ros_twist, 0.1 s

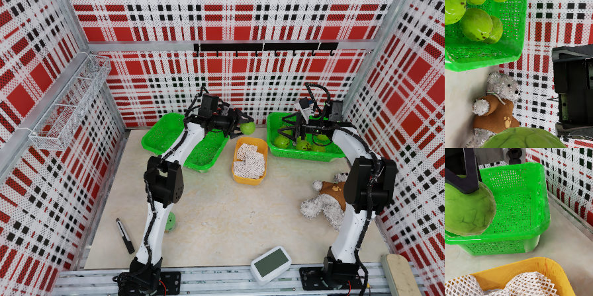R 498 -193 256, 36 91 -22, 90 -40 -18, 91. L 507 -49 247, 16 -94 -31, 2 -31 95, 61. Camera -157 71 883, 65 -2 -76, -3 -100 0

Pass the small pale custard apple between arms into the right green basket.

right_twist: {linear: {x: 0.010, y: 0.130, z: 0.019}, angular: {x: 0.03, y: -0.17, z: 0.18}}
right_gripper: {position: 0.092}
left_twist: {linear: {x: -0.004, y: -0.004, z: 0.000}, angular: {x: 0.02, y: -0.04, z: -0.01}}
left_gripper: {position: 0.020}
